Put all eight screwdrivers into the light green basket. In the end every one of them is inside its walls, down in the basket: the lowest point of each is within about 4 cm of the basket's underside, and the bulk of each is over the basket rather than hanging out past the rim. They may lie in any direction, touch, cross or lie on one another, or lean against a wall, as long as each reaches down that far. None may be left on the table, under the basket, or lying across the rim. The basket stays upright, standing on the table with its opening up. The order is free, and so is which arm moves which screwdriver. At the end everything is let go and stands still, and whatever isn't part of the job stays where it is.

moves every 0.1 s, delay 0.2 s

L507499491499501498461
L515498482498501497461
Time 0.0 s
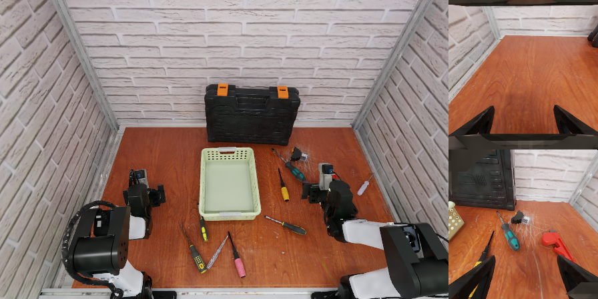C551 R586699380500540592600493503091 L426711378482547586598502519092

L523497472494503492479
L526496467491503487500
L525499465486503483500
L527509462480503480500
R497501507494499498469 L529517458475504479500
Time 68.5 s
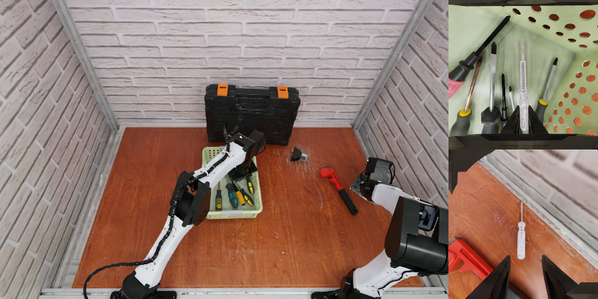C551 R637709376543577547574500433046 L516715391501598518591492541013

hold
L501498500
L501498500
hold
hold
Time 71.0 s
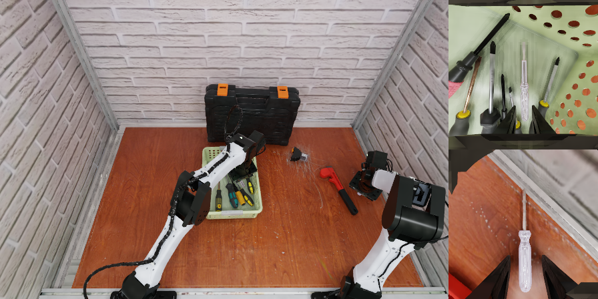C551 R640721382533588534573499432046 L516716390500598517591493540024

R502502504 L501498500
R502502503 L501498500
R501502502 L501498501
R500502501 L500498501
L500498501
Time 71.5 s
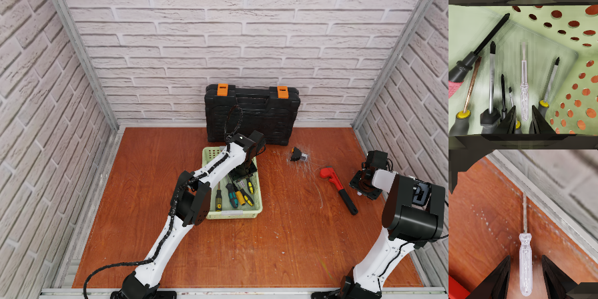C551 R641721383533588535573499432046 L516716390500598517591493540024

L501498500
L501498500
L500498501
L500498501
L501498500
L501498500
L500498500
L500498501
L501498500
L501498500
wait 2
R499501499500500500460
R500501499500500500460
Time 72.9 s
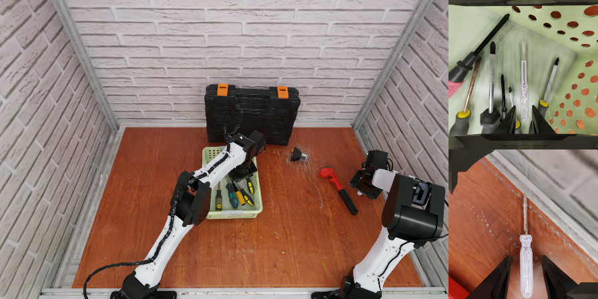C551 R641721383533588535573500431046 L516715391500598518591492540024

R500501498499500500475
R500501497499500500485
R500501497499500500485
R500501497499500500485
R500501497
R500502497
R500490497
R500478497
R497464498
R496451500500498500490
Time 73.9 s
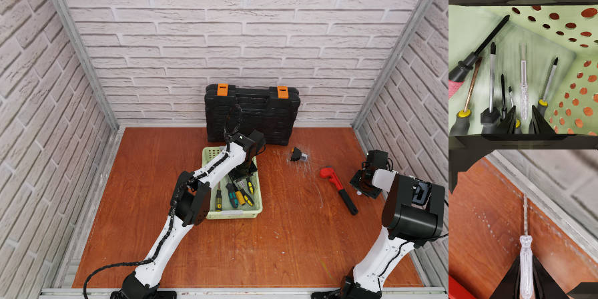C551 R641721383533588535573501431016 L516715391501598518591492540024

R491439504502496498490
R487432509505494497490
R478435511505491497490
R469442511504489497490
R462453510503487497490
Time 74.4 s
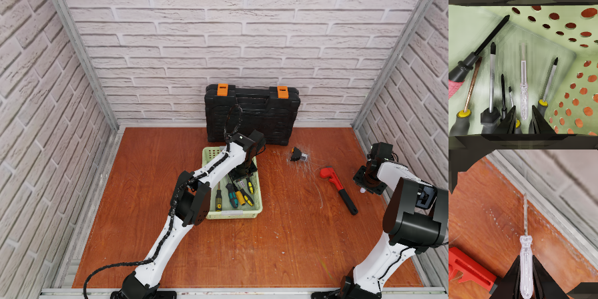C551 R638710381530590530574498433016 L516715391501598518591492540024

R459459509503486497490
R458464509504486497490
R459464511505486496490
R459465512506486496490
R459465513507486496490
